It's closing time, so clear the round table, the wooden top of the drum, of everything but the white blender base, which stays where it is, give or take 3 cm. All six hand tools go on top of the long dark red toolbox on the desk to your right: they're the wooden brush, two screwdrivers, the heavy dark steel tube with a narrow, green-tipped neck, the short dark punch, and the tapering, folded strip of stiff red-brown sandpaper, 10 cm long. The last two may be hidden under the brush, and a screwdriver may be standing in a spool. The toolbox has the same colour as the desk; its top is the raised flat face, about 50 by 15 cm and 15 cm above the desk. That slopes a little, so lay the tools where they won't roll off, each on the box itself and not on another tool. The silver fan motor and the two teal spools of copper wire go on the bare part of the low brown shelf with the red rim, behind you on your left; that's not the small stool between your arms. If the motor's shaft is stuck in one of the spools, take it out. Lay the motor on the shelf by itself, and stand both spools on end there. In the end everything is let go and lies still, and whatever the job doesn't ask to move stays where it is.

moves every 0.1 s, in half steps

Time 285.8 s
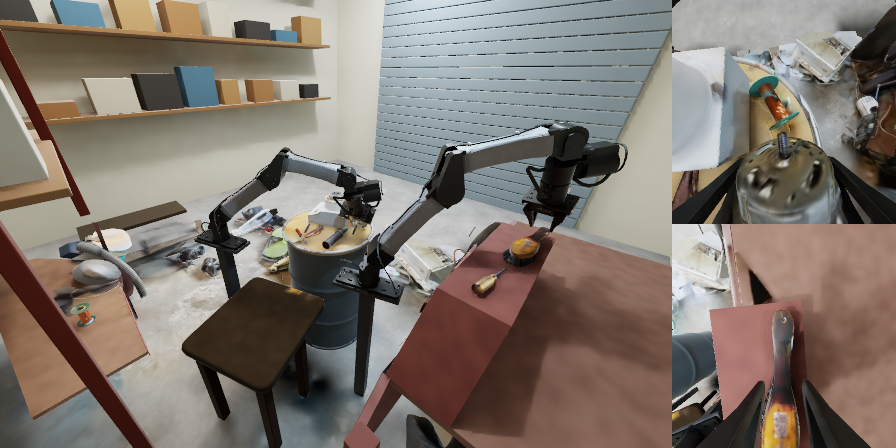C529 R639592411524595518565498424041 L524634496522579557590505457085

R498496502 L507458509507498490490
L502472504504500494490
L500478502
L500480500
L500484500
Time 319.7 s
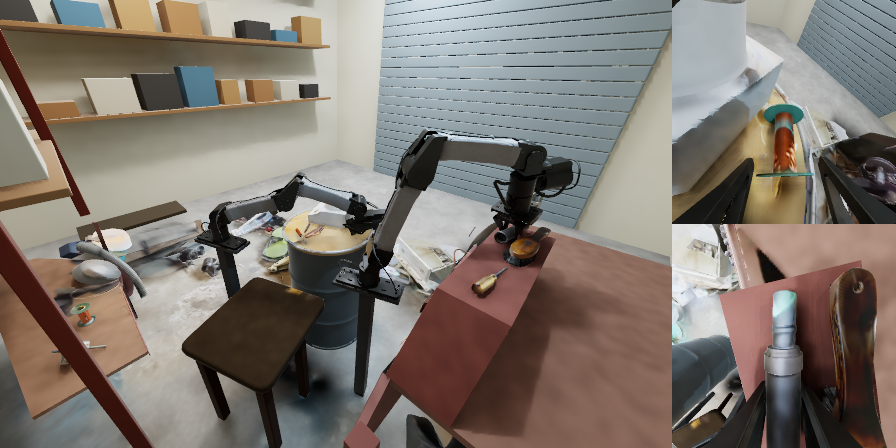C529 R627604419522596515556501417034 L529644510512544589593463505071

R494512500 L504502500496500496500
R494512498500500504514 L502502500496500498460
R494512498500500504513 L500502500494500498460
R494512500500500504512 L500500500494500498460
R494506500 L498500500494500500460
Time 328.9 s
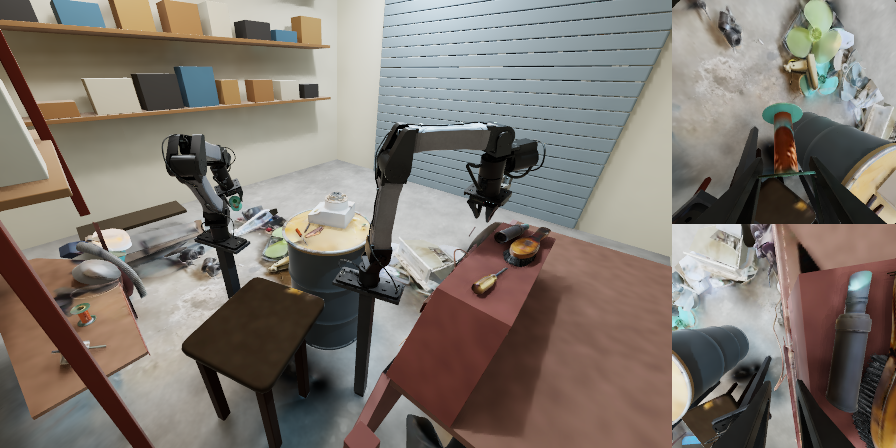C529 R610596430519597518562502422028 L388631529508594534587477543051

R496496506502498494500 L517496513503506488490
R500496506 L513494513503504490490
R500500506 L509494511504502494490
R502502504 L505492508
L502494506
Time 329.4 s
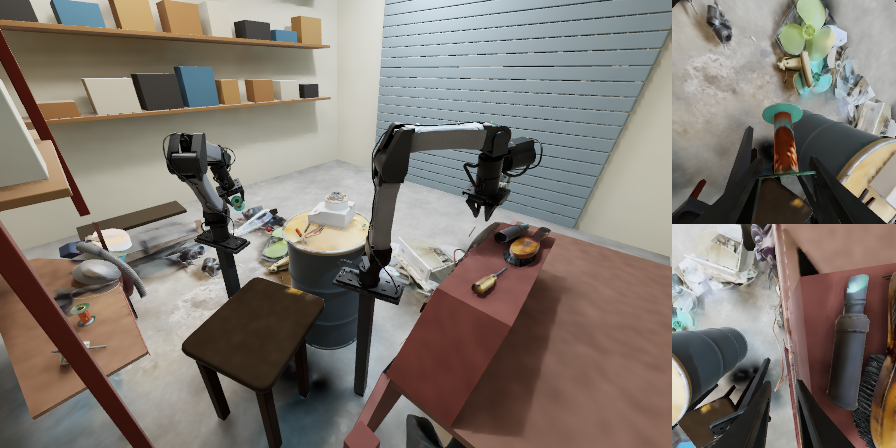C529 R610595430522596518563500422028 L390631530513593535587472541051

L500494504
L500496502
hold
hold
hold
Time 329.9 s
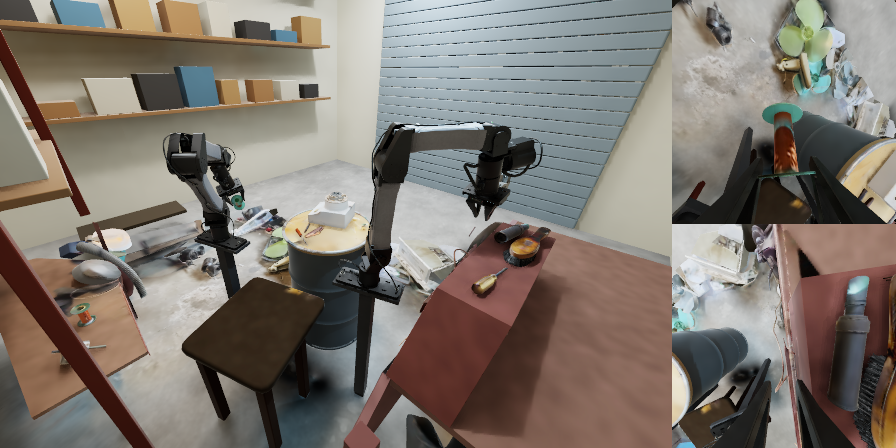C529 R610595431522596519563501422028 L390631531513592536587472540051

R475506516500496500500 L470508496494498500490
R450512533500492500500 L440516494490498499490
R433512545502490498500 L420524490486498499490
R433506547502492494500 L423528479484506499490
R437506544503494492500 L430528471484510497490
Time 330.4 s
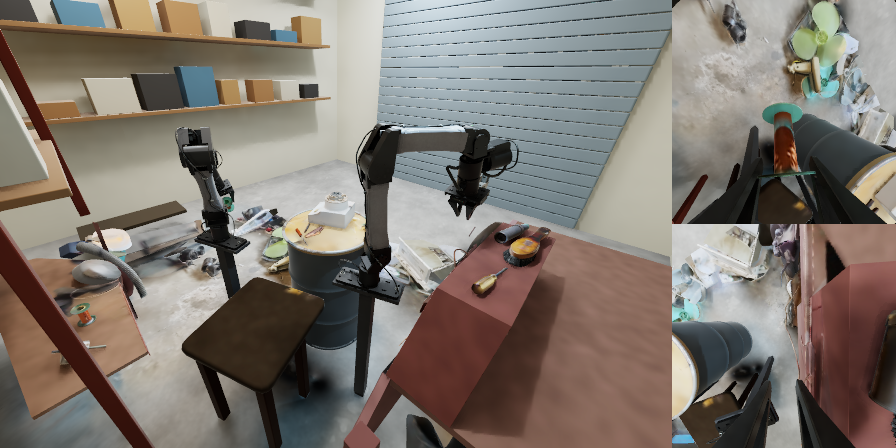C529 R598598438520596521569502428028 L376633531511594532584474548051

R441512544502496494500 L434526467482512495490
R443514542502496494500 L439528460480512495490
R443514542502498494500 L443530452480512493490
R445512540500498494500 L448530444480512493490
R445510540500498494500 L450530436481512491490
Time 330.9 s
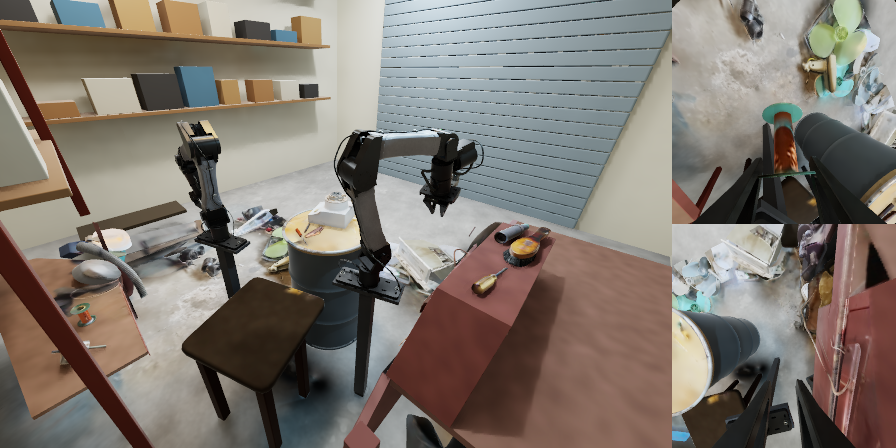C529 R582601449519595527576503435028 L359638526510596526583478551051

R447512538498500494500 L453530433479512488490
R447516534498502494500 L457530429479510488490
R447516534498502494500 L463532423477510488490
R449514537499504492500 L468532416477510488490
R451512537499504492500 L470532410475508488490
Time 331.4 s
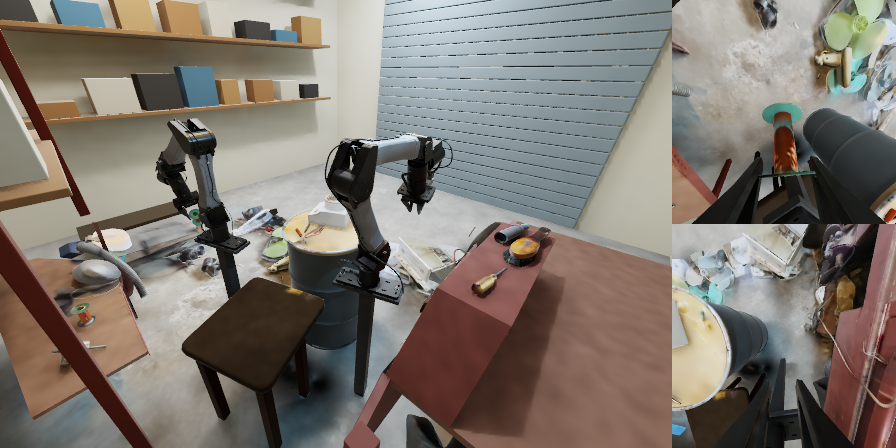C529 R566605459516594530582504443028 L345642516512597520582479553051

R453512539501504492500 L475532404473508488490
R453514539501506490500 L479532400473508488490
R455514539501506490500 L485532401473508486490
R453512537503506490500 L493530397473508484490
R455510535503508490500 L497530396473508482490
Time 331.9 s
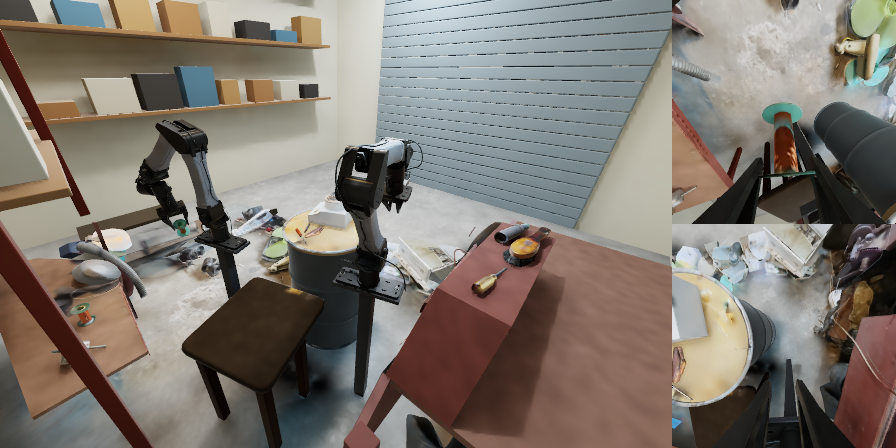C529 R551608468514594532587504450028 L335647501511599511581484556051

R453510535503508488500 L503530396473508482490
R453510537505508488500 L505530394473508480490
R451512539505508488500 L509530394475508480490
R455514539505508488500 L509528396475508480490
R455516541505508488500 L509528398475506482490
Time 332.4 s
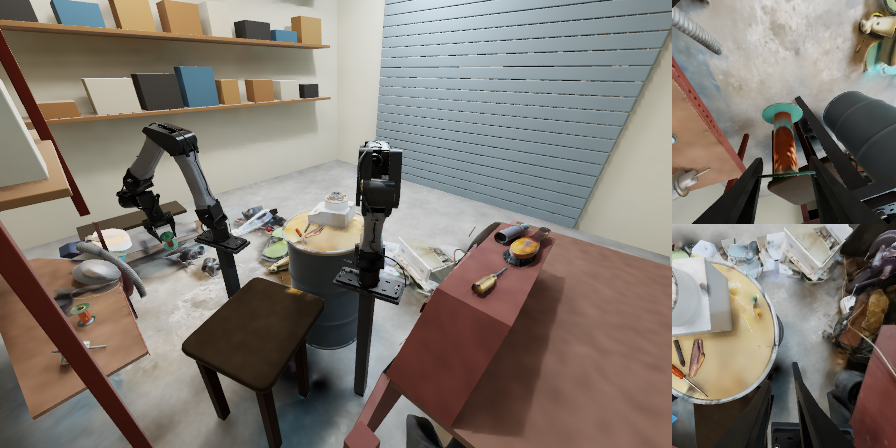C529 R535611475512593535590504457028 L330651483515599501580487559051

R453518545505508488500 L505528400477508482490
R453518545505508488500 L503528402477506482490
R453516547505508488500 L503530400477506482490
R452514551507506488500 L505530400477506482490
R452510553509506489500 L507530404479506481490
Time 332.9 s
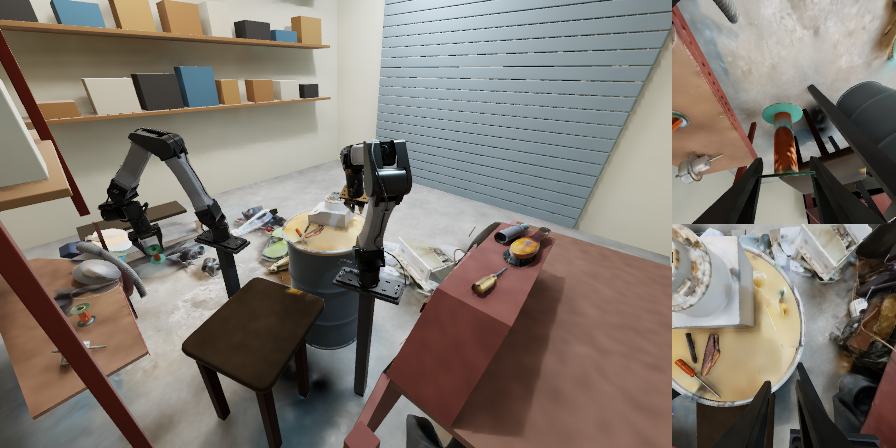C529 R521616480512593534593502463028 L325656468516598493579491561051

R448504558513504491500 L507530404479506481490
R443498564515504491500 L507530404479506479490
R443494568517504491500 L509530406479506479490
R441494570517502491500 L511530407479506479490
R439496570517502491500 L513530407482506477490
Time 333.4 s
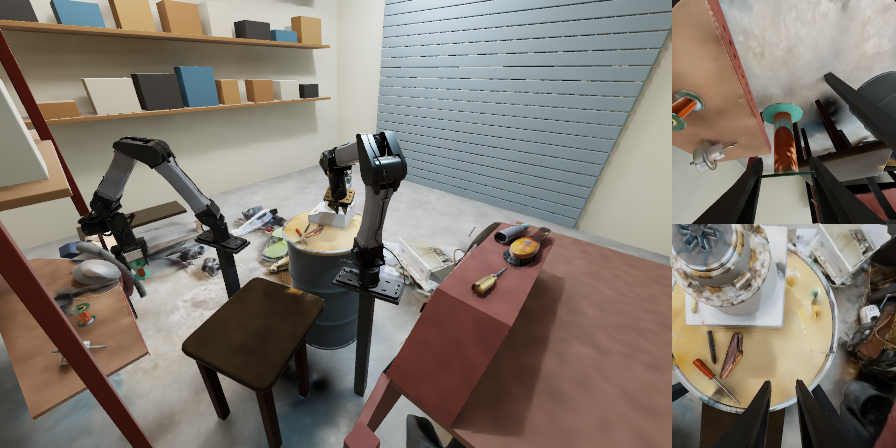C529 R507620487510593536595501469028 L319660451518597484578496563051

R439496568517502491500 L514532409482504477490
R437498568517502491500 L512532409482504477490
R435500568515500491500 L514534409482504477490
R437500568515500491500 L516532413482504475490
R435502566515500493500 L516534411482504475490
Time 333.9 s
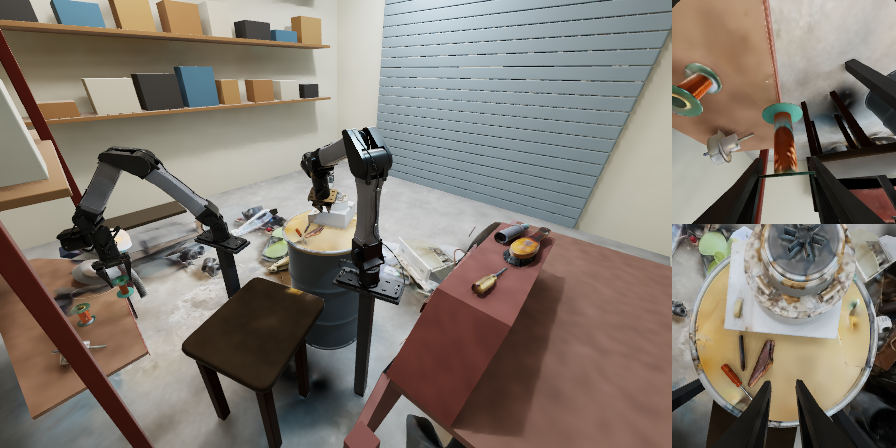C529 R489623496508591540597502476028 L312666432520595475577500564051

R435504564515500493500 L518534413484504473490
R440504562515500493500 L520532419484502473490
R458500553513502491500 L528526442488502475490
R471506546513502491500 L533524454490504475490
R479510543513504491500 L537522462492504473490
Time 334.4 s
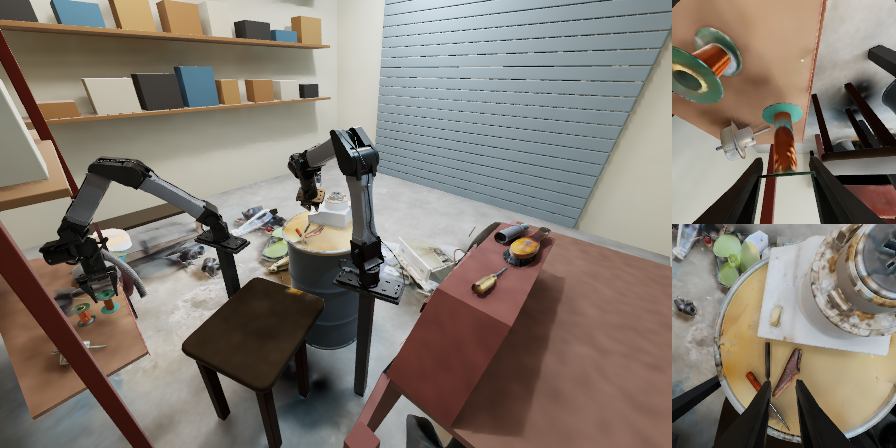C529 R478625502506590542598502481028 L308669419522592468576504565051

R481516541511504491500 L533524460492502475490
R481514539511504493500 L537524464494502474490
R483510537513504493500 L542524473496502474490
R488504535513504493500 L544522479496502474490
R490504535511504493500 L545522483496502474490
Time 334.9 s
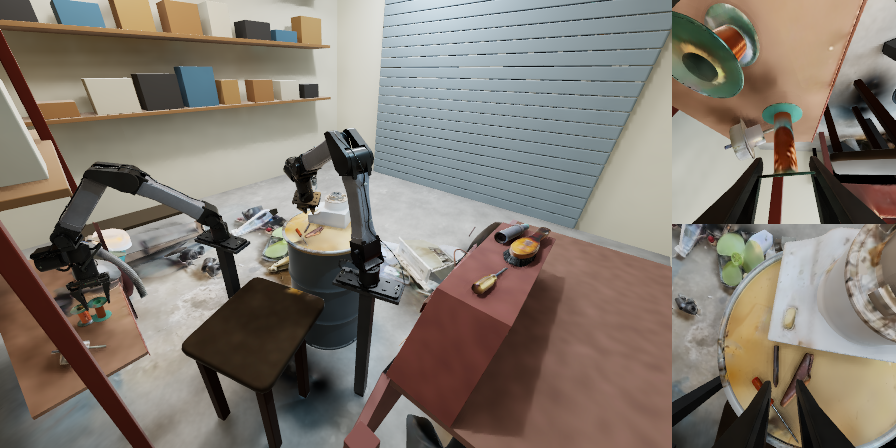C529 R474629504506590543598502482028 L305671413523591465576506565051

R490506535511506493500 L545522483498502474490
R492506533511506493500 L545522483498500474490
R492506532511504491500 L545522483498500474490
R496504530511506491500 L549520491498500474490
R500500528511506491500 L552518498500502472490
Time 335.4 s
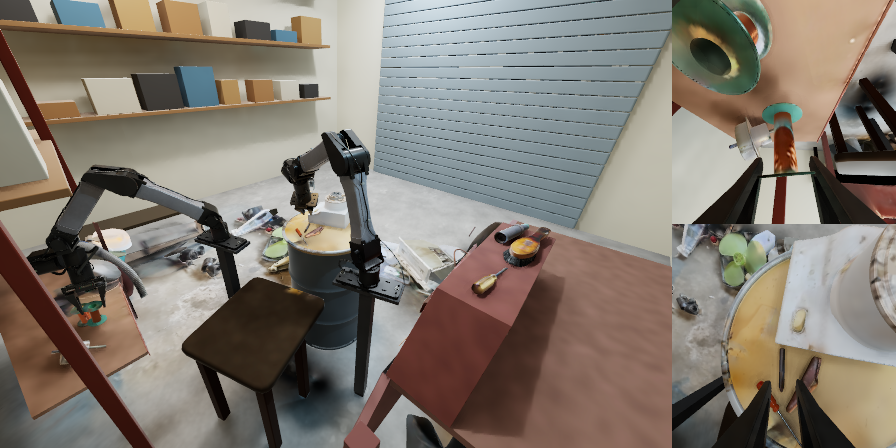C529 R472630506505590544599503483028 L304671410523590463576507565051

R502498528511506493500 L554518502500502472490
R504496526509506493500 L554518504502502474490
R504498524509506493500 L554518504502502474490
R506498524509506491500 L554518504502502474490
R507498521507506492500 L552516506502500476490
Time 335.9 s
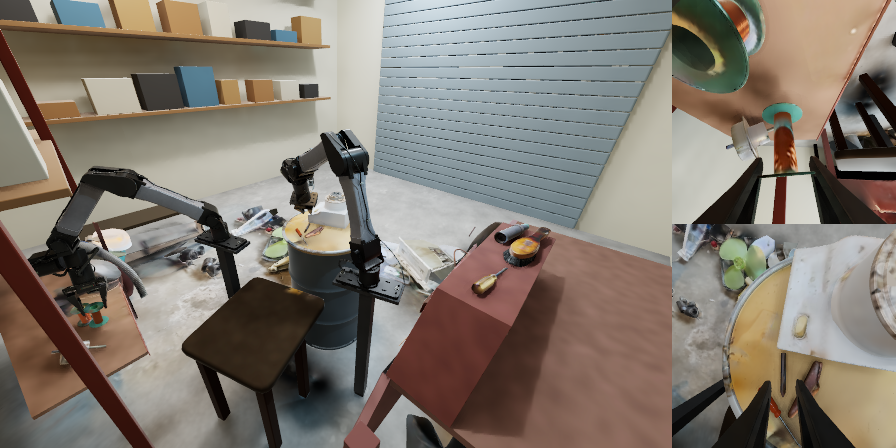C529 R471630507506589545598502483028 L305672409525589462576506564051

R507500513504504494500 L544512507503500480490
R506498506 L530506508503500486490
R504498502 L518502507503500492490
L512504507
L508504505
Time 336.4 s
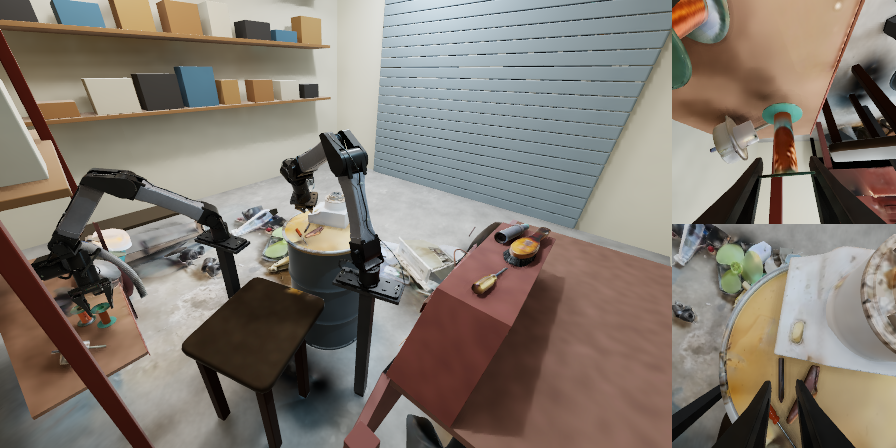C529 R472630509509588547598500481028 L310673410532587463577499564051

L504504504
hold
hold
hold
R496530502500500500518 L498522500
R494560504500500500518 L498542502
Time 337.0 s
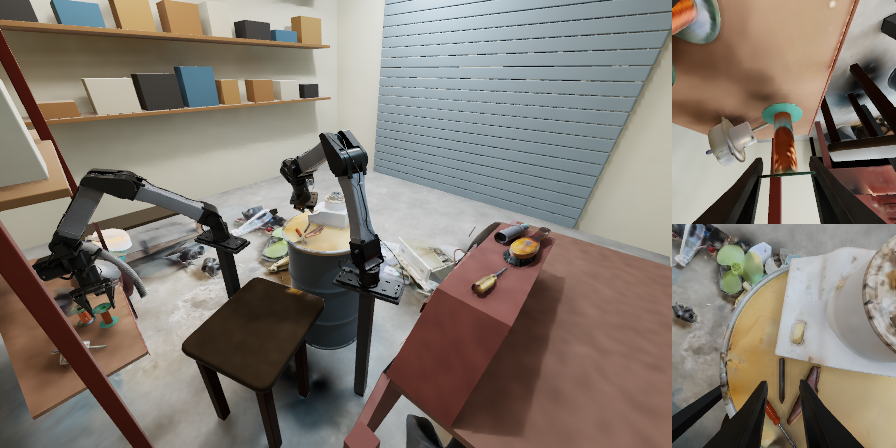C529 R471631510509587548598500481040 L311675410534587464577497564051

R494582504500500500510 L496548500
R498594496 L490544497
R501582492 L482522493495500508490
R498564494 L479508490495500510490
R498540496 L478502492495500510490
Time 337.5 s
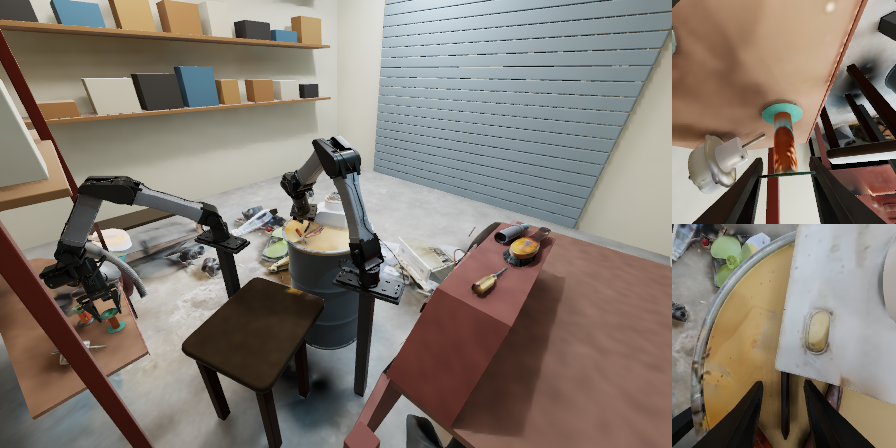C529 R471644511509588547598500481045 L313681411536586465577494564051

R500524494 L480500493495500510490
R503518490 L482500493495500508490
R507518486 L482500493495500508490
R507518482 L486500495498500506490
R509520483494500496500 L488498495
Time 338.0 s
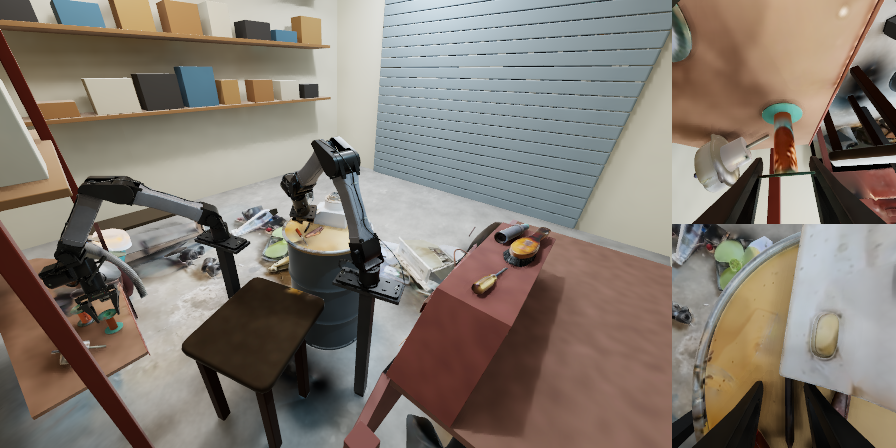C529 R470646511508587549598501481045 L312681410534587464577497564051

R507516484496500496460 L492498497498500504530
R503508490498500498460 L492498497498500502530
R505506492498500498474 L494498500500500502526
R502506494498500500491 L496498500
R502506494498500500491
R502506494498500500491
R503496488 L498484500
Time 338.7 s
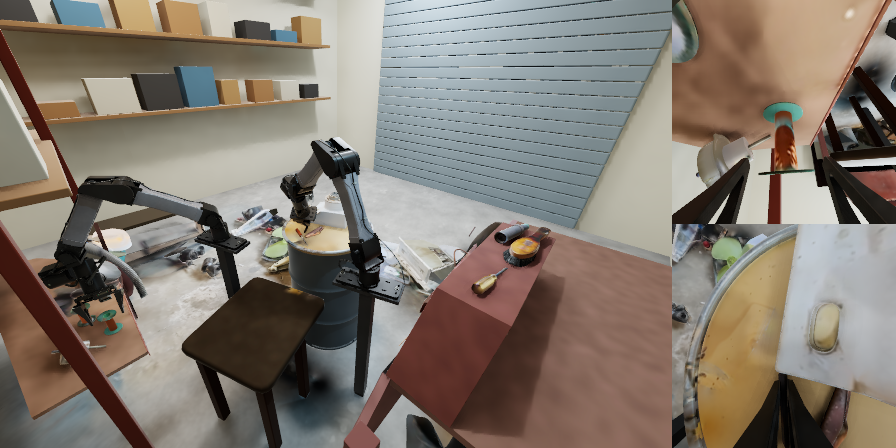C529 R470646510509587549598500481009 L311681410533587463577498564080

R501486484 L498470500
R501466482 L496434500
R501448480 L496400500
R499420484 L496368500
R499394490 L492346497
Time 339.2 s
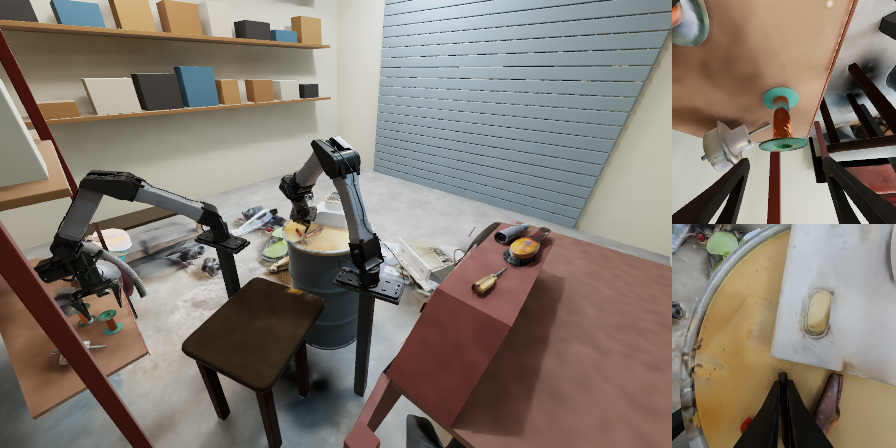C529 R471645507512588546598497481009 L311673410534587464577497564080

R494400502 L494378498
R491418507506500506491 L500420500
R494442504 L508458505
R496456502 L510472507
R494456504 L506472504
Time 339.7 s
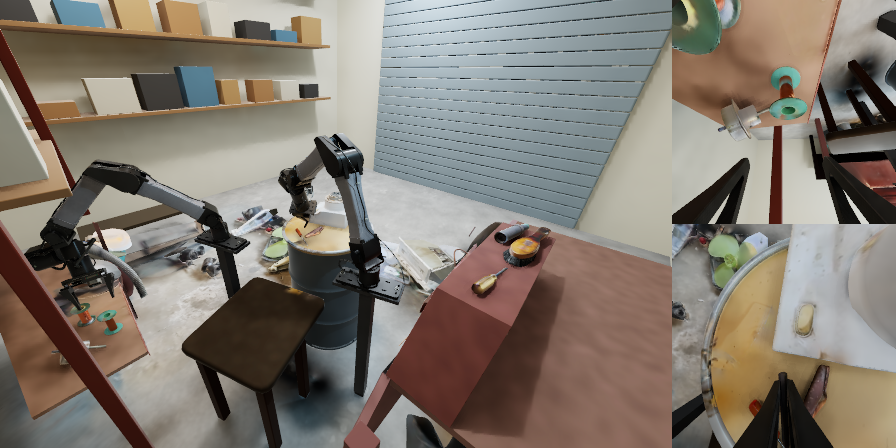C529 R471639507512588546598497480009 L310663409533587463577498564080

R491454507504500506491 L504472502
R491456507506500506491 L500474502
R491464507504498506491 L496476500
R496484502 L494482500
L494490500
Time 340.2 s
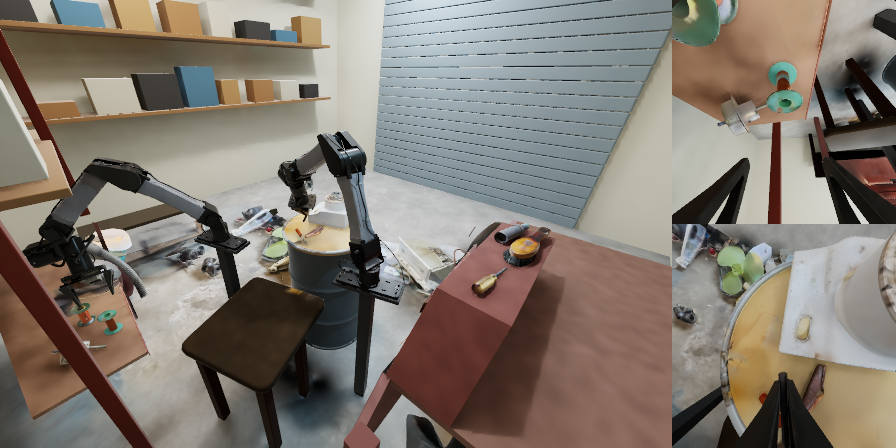C529 R470632508509587548598500480009 L311660410533587463577498564080

R500508498 L496498500
R500508498
R500506500
R500506500
R502506502
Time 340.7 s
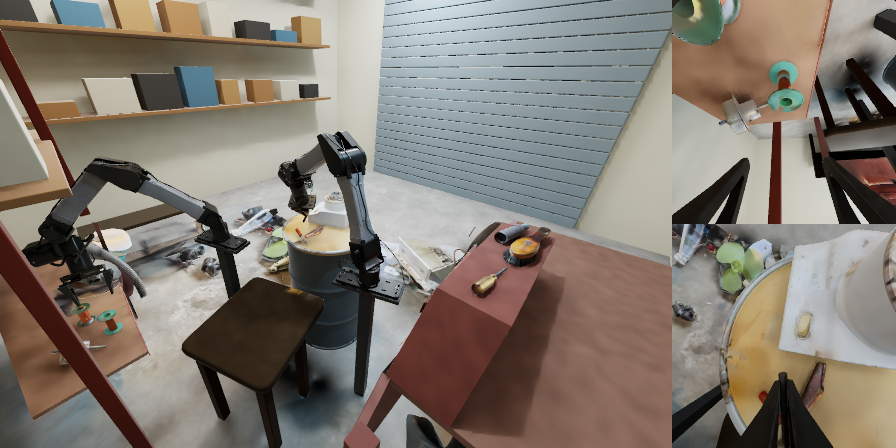C529 R470633507509588547598500481009 L311660410533587463577498564080

R502506502
R502504502
R500504500
R500504500
R500504500
R500504500
R500504500
R500504500
R500504500
R500504500
R531476488500504500491
R560446474500508500491
R583436462500510500491
